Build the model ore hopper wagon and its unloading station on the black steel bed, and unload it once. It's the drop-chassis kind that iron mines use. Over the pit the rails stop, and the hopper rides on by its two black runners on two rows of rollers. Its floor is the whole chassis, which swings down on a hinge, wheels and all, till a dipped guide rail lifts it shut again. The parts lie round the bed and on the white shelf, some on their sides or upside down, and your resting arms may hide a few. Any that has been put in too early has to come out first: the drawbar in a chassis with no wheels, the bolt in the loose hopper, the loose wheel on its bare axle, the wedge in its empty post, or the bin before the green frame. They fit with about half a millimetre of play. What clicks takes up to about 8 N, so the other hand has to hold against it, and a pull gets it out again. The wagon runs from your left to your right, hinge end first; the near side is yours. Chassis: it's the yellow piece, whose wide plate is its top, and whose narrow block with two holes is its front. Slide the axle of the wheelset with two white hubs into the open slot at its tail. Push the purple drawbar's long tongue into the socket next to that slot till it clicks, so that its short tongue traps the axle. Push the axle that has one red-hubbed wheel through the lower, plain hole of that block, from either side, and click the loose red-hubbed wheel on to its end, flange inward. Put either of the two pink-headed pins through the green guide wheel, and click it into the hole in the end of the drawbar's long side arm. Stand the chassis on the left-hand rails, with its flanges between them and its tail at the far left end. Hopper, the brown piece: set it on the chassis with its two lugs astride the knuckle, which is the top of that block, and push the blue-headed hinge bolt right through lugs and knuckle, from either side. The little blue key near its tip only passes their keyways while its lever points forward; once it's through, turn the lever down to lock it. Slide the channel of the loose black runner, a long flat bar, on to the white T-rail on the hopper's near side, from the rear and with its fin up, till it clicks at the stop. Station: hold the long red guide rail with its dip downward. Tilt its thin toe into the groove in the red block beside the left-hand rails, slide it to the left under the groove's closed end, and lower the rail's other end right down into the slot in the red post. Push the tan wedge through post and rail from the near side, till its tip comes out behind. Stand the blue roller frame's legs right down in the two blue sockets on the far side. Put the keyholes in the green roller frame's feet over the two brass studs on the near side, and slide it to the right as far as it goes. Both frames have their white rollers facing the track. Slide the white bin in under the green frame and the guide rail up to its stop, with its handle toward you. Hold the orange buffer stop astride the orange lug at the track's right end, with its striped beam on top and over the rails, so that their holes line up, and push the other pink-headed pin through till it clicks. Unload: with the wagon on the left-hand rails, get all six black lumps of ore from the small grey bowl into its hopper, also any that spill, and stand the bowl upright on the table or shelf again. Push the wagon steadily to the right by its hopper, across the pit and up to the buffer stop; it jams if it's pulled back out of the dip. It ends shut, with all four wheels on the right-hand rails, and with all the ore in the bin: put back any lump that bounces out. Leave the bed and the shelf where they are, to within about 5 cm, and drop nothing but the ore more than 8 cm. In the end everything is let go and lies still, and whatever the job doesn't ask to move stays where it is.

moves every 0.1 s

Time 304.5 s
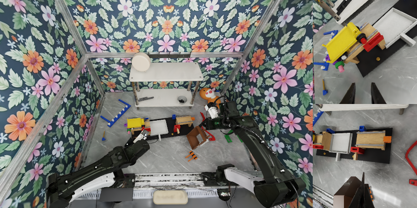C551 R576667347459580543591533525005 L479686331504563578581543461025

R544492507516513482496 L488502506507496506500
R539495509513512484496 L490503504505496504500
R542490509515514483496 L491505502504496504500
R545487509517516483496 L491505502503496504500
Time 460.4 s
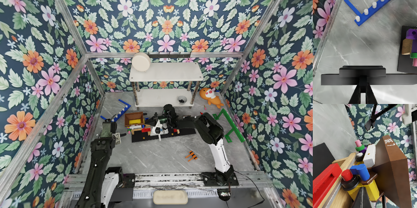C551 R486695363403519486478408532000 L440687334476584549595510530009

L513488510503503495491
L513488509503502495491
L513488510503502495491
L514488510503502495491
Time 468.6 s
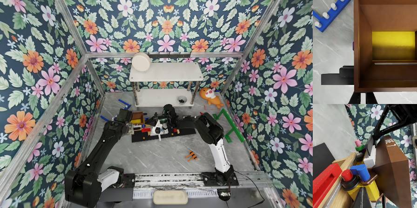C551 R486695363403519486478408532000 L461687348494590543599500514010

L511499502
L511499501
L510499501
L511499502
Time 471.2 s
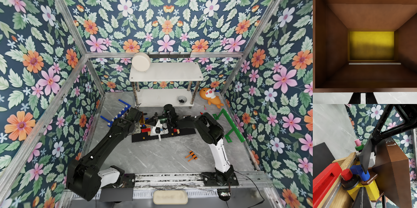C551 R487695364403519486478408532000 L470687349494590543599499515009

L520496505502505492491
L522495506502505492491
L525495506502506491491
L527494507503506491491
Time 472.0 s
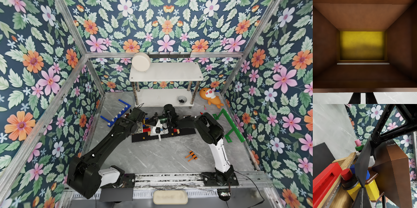C551 R487695364403519486478408532000 L474687350496590543599498514009

L526494507502504492491
L528493507502504492491
R498499499 L530494507503505491491
R498500498 L529494507503506490491
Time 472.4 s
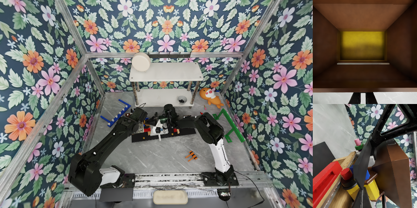C551 R487695364403519486478408532000 L475687350493590543599500516009

R498500498 L529494507503506489491
R498499498 L521495506502505491491
R498499498 L515496504501505493491
R498499498 L511497504501504495491
R498499498 L508498503501504496491
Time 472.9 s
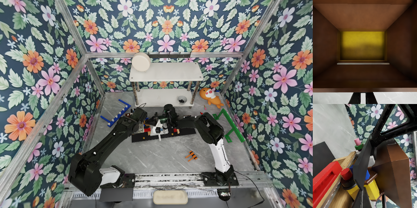C551 R487695364403519486478408532000 L475687350492590543599500517009

R499499498 L506498502500503496491
R499499499 L503499502500503497491
R499499499 L501499501500502497491
L499500501500502498491
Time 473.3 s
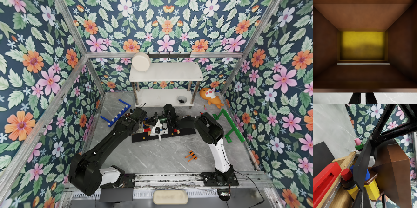C551 R486695364403519487478408532000 L474687350492590542599501517009

L497500500500501498491
L498500500
hold
R502499501
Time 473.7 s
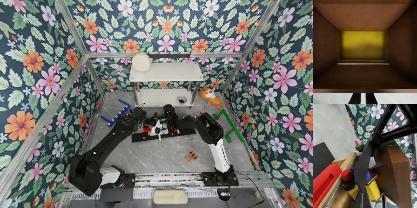C551 R486695363403519487478408532000 L474687350493591542599500517009

R502499501
hold
hold
R502500501
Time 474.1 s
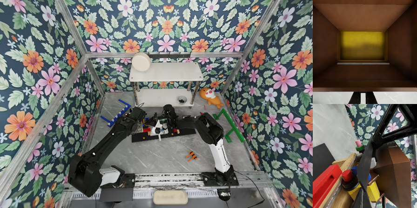C551 R486695363403519486478408532000 L474686350494591542599499516009

R502500502
R501500502
R501500502
R501500502
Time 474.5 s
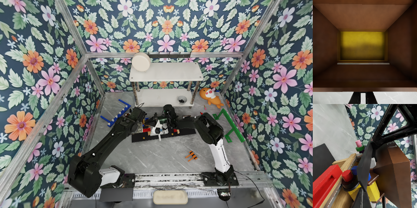C551 R486695363403519485478408532000 L474686350494590542599499516009

R501500502
R501500502
R501500502
R501500502
R501500502
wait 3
L499501499500499501521
L498502498499499501521
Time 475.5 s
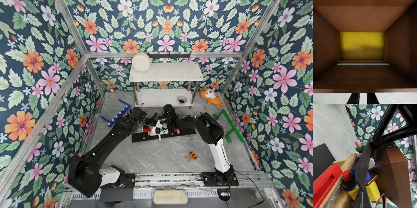C551 R486695363403519485478408532000 L474686351496590544599497515020

L494500487495499503517
L488500474490498507500
L486500471489498508500
L493484478494499504500
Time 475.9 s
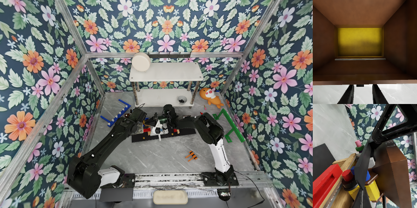C551 R486695363403519485478408532000 L475686348496591541599498514029

L500467488501499501500
L500469492
L496481491
L489498489495497505500
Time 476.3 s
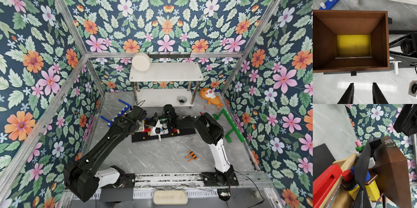C551 R486695363403519485478408532000 L478677348500588547599493512029

L488504489494497506500
L489503490494497506500
L489503491495497506500
L490502492495497505500
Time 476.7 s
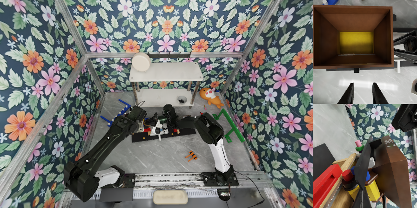C551 R486695363403519485478408532000 L476677347498589545599495514029

L492503494496498505500
L494503495497499503500
L497503497
L499501499
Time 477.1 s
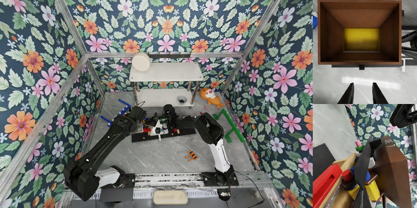C551 R486695363403519485478408532000 L475677345495590543599498515029

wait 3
R505500501
R509500502
R512500502
R512500501
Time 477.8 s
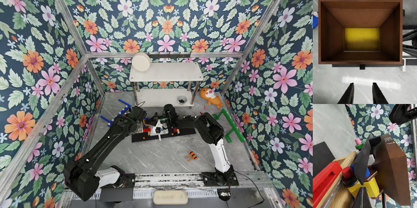C551 R487695365403519487478408532000 L475678345495590542599499515029

R513500499
R513500495
R513499493
R513497493
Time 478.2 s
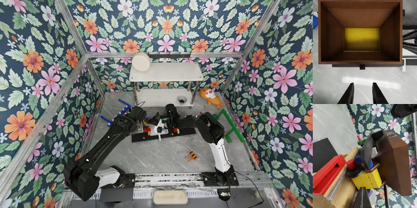C551 R490696366403519488478408533000 L475678345495590542599499515029

R511494494
R509493493501497501500
R506492492501497501500
R505492491500497501500
